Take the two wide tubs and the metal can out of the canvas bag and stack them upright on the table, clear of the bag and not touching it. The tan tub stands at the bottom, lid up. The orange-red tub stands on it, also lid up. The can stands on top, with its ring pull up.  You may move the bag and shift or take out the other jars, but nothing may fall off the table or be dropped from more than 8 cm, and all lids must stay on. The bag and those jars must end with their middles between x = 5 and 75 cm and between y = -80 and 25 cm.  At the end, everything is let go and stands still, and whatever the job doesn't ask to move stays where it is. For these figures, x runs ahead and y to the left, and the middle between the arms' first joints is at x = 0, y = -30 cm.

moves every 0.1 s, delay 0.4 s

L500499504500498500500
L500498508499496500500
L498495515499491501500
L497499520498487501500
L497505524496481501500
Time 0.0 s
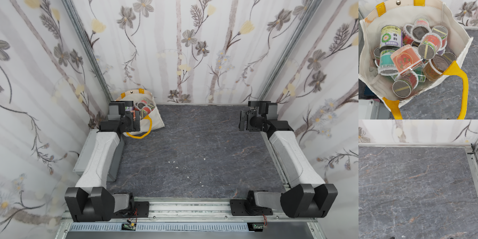C550 R593664376501567574600499500075 L439664374498566575600500502074

L495507527495477501500
L495507531496473501500
L494508532498471501500
L494510531499470501500
L494512530500470502500
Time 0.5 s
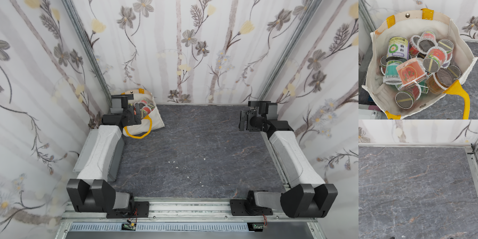C550 R593664376501567574600499500075 L438659383487564575599501516074

L493517528500473502500
L493521524500477503500
L493522517499482503500
L495522512498487503500
L496521509498491502500
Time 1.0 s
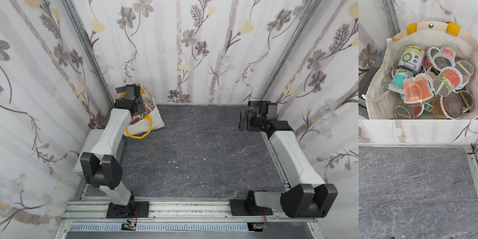C550 R593664376501567574600499500075 L438658397463563568589502546074

L497521508497493502500
L499521508497495502500
L499520507497496501500
L500520506497497501500
L500520506497498501500
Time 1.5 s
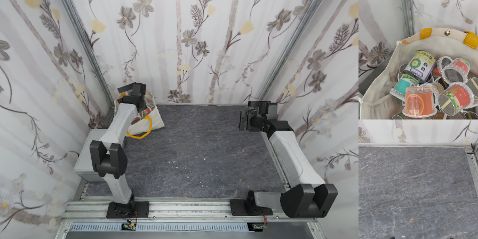C550 R593664376501567574600499500075 L436663402452562562580503560074

L499522506496499501500
L499523504495499501500
L499523502494499501500
L499521501495499501500
L499520501495499501500
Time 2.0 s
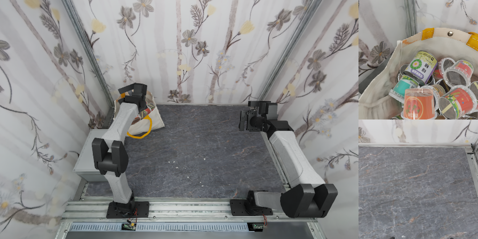C550 R593664376501567574600499500075 L435664404450561562579503561074

L499519501495499501500
L499519500495499501500
L500519501495499501500
L500519501495499501500
L499519501495499501500
L499519500495499501500
L499519500495499501500
L499519500495499501500
L499519500495499501500
L499519500495499501500
L499517500496499501500
L499512499497499501500
L499508498
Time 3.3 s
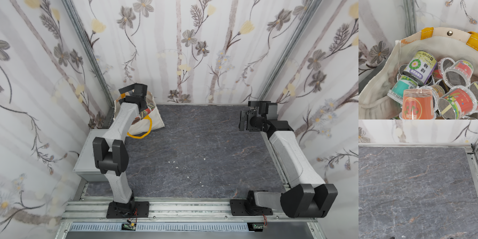C550 R593664376501567574600499500074 L435666404450561561579503561074

L499506498
L499506498
L499507498
L499507498
L499507498
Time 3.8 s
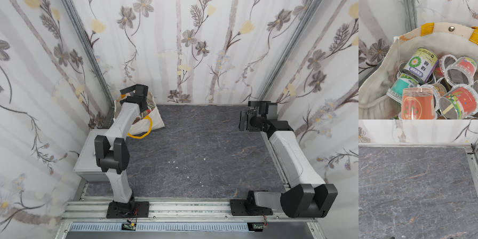C550 R593664376501567574600499500074 L435669405449562559578505562074

L499507498
L499507498
L500507498
L500506498
L500504499
L500503499
L500503499
L498508501
L497514503498500499500
L494522506
L491528509498501498500
L487531511498502497500
L487531510497503497500
